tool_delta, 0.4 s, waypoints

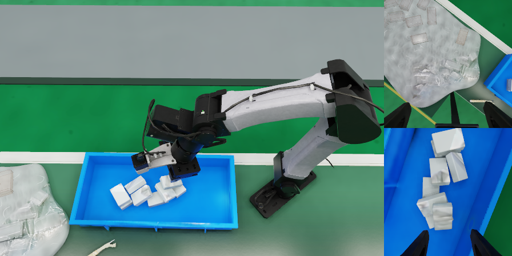R -55 699 312, -36 93 -4, -32 -8 94, 54. L -443 505 122, -27 90 35, 80 0 61, 92. Camera 800, 0 85 53, 100 0 0

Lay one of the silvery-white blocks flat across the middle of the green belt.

R504494503502502499499
